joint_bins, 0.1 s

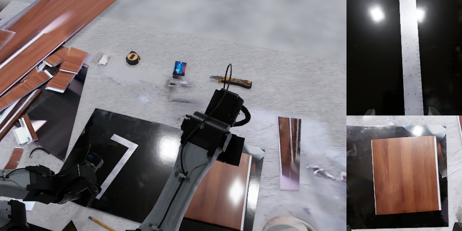R joints -12 77 99 -84 -6 -11, 274 -272 314, 46 0 -89, 0 -100 0, 92. L joints -55 63 26 -26 -22 -35, 187 74 56, 54 -13 -83, -24 -97 -1, 49. Camera -194 -309 1035, 59 18 -79, 29 -96 0

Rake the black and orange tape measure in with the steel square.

128 128 128 128 128 128 255 126 129 126 130 127 126 134
